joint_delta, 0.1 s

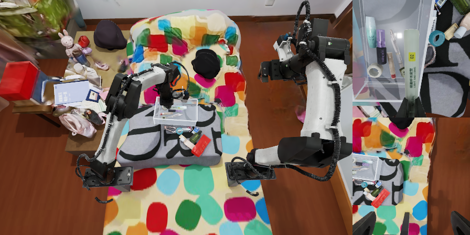R joints -12 77 98 -84 -6 -12, 273 -352 474, 47 1 -88, 1 -100 0, 94. L joints -34 136 107 -62 8 57, 356 42 159, -11 -10 -99, -99 2 11, 8. Camera -174 21 996, 48 -2 -88, -4 -100 0

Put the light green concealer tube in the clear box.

L507590579464559536492
